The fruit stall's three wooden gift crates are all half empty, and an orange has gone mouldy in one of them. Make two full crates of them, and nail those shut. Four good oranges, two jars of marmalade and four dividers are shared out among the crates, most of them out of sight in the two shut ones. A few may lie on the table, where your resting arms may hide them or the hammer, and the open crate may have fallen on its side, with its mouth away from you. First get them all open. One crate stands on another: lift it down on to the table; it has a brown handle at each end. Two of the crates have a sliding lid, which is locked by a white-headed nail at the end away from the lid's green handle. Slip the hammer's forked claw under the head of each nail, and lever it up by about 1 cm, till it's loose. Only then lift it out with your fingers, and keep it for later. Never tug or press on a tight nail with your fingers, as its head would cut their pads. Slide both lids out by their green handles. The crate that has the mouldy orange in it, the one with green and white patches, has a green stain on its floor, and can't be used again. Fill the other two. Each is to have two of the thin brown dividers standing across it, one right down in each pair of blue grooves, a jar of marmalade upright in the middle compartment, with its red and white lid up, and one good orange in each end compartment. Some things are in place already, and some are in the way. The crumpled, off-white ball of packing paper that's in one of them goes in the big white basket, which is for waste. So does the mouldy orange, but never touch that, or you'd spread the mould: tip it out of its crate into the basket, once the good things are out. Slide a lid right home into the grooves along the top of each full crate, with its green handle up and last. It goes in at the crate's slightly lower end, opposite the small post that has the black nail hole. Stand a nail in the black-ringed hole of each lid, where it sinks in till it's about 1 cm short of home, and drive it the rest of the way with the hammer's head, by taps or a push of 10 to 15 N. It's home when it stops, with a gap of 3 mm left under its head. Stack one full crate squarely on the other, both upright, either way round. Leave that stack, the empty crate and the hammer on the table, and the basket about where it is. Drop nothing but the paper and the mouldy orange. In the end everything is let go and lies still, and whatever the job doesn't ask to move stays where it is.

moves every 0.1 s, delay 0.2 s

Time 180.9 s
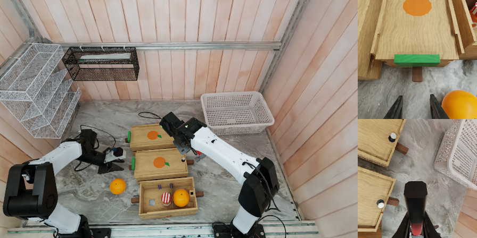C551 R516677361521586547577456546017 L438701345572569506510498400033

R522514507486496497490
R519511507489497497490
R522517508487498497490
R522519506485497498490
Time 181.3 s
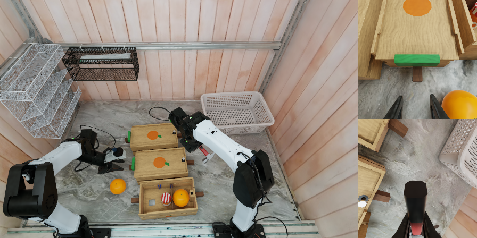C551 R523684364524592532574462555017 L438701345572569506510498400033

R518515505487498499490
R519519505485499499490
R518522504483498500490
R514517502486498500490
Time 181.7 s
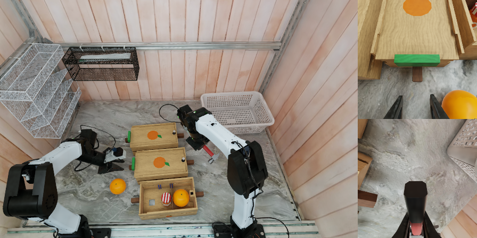C551 R529692367525595517573470562017 L438701345572569506510498400033

R515519500485499501490
R512516498485499501490
R510515499485499502490
R509510497489499501490
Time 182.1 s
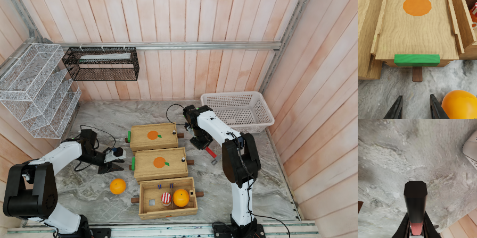C551 R533702369524597502572481566017 L438701345572569506510498400033

R508507493490500501490
R506503492491500501490
R506503494491500501490
R507503494491501500490
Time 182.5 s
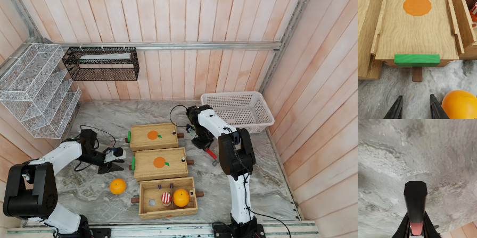C551 R534707370522597492572489568017 L438701345572569506510498400033

R507502493492501500490
R506500493492501500490
R506500493493501500490
R506500493492501500490
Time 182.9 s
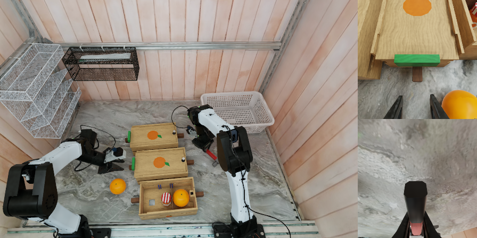C551 R535711370520597486572495569017 L438701345572569506510498400033

R506498492493501499490
R506495492495501499490
R505492491496501499490
R506491491497501499490
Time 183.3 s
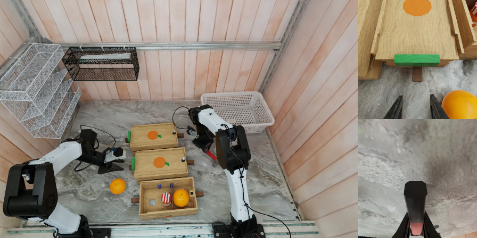C551 R536714371520597483572498569017 L438701345572569506510498400033

R506491491497501498490
R506491491497501498490
R505491492497501498490
R504492494
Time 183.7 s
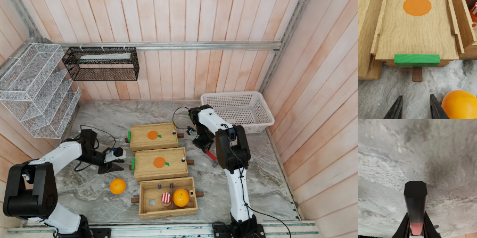C551 R536713370520596481572499569017 L438701345572569506510498400033

R502493497
R501494500
R500495502
R499495502
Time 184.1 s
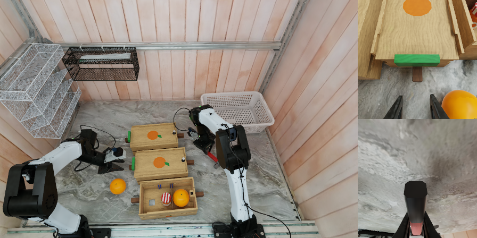C551 R537713368521595478572500569017 L438701345572569506510498400033

R499495503
R499496502
R500496502
R500498501
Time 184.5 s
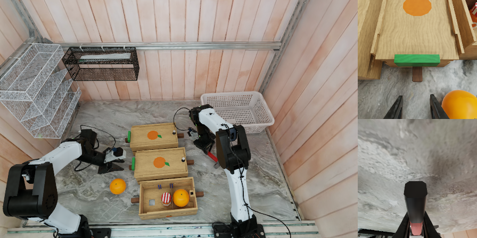C551 R537712368520595478573500569017 L438701345572569506510498400033

hold
hold
hold
R500506501
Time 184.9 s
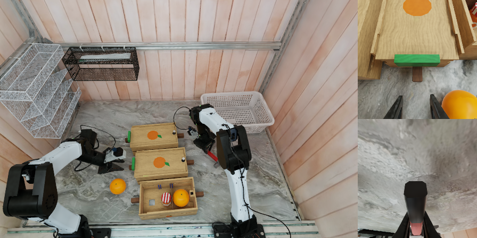C551 R537711369520596479573500569017 L438701345572569506510498400033

R499511502501500500490
R499516502
R500519501
R500518500
R500517500
R500518500
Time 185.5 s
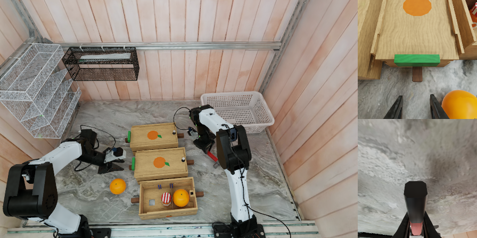C551 R537713369520596480573499568017 L438701345572569506510498400033

R501520498
R501519497
R501518498
R501517498
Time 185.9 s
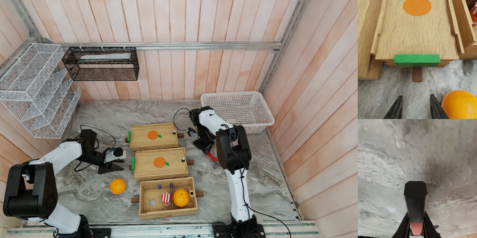C551 R536715369519596481573499568017 L438701345572569506510498400033

R501516498
R501515497497500499490
R501514497497500499490
R501513497497500499490
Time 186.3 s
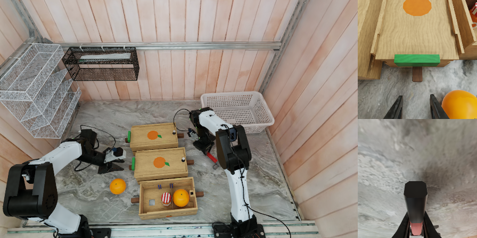C551 R536716369519596482573498568017 L438701345572569506510498400033

R501513497497500499490
R501513497497500499490
R501513497497500499490
R501510497
R501504498
R500503500
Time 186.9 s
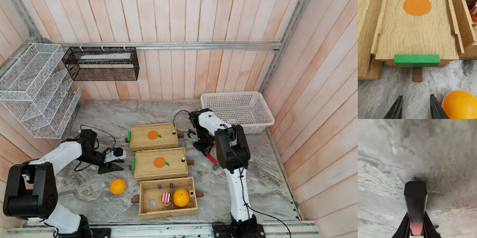C551 R537719369520596480573499568017 L438701345572569506510498400033

R500503500
R500502500
R500502500
R500502500
R500502500
R500502500
R500502500
R500502500
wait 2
R500502500500500500526 L498478493488494505500
R500502501500500500526 L497456486477487509500
R500501501500500500521 L497436491474482514500
R499501502 L499428491474479516500
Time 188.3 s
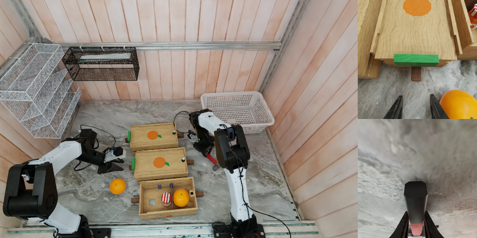C551 R537719368520596479573500568041 L438697345570571504514491401033

R499501502 L500440490473475518500
R500501502 L500453489472472519500
R500488501 L501470490474469520500
R500475500500501500500 L501482495476468520500
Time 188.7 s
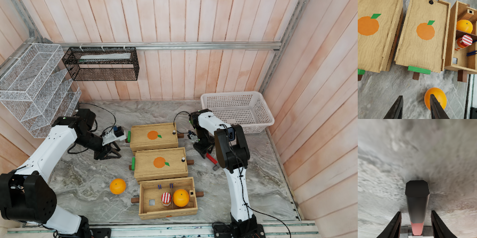C551 R537719368520596479573500568041 L440673347559580504535479409033

R494456498505503502489 L502499498479466521500
R489438495510504504489 L502507503482464521500
R477427487514505507494 L504516505487463520500
R467417482517506509500 L504521509491462520500
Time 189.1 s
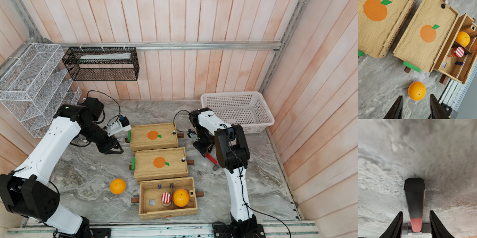C551 R537716369520596480575498567031 L444668346544590501562470427033

R453422475518505511500 L505527511495461519500
R447434471516506513500 L505534513498460518500
R442449469515505516500 L503540513501459517500
R439457469516505518500 L503540515504458516500
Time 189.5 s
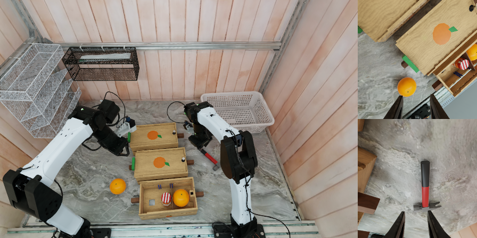C551 R524696365512599498577492563031 L448675345527596503586477454033

R449473472514504518500 L502537514507460514500
R458485476513504518500 L503533514509462513500
R475493485510504516500 L500527513510468510500
R484494494509504513500 L499520512510473509500
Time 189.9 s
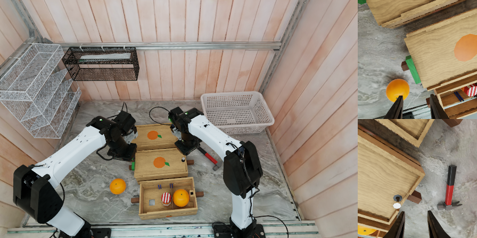C551 R509692354501600508578494563031 L450687345511599508598490486033

R487489500508503512500 L497514512509480507500
R489485501508501510500 L497509511508485505500
R491480501507501509500 L496506510506490504500
R492478501506500508500 L495504508504493504500
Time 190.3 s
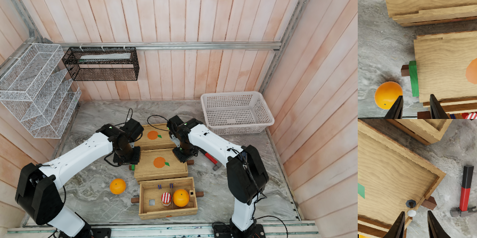C551 R508698352497599510581497559031 L451692346504599515600495506033

R492476500506500507500 L496503507504496504500
R493477499505500507500 L496503506503498504500
R494477499505500507500 L497503506503498504500
R494477499505499506500 L497503504502499503500
